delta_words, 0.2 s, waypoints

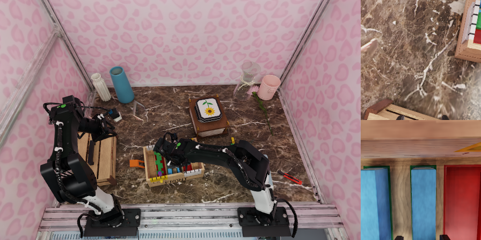R -30 890 366, -5 95 30, 98 0 18, 31. L -301 744 442, 51 82 26, 39 5 -92, 32. Camera 940, -2 83 55, 100 2 0

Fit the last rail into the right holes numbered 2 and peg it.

R right 1 up 30 near 2 tipleft 1 open 1 L left 31 down 12 away 3 tipnear 4 ccw 1 tipleft 4 close 1
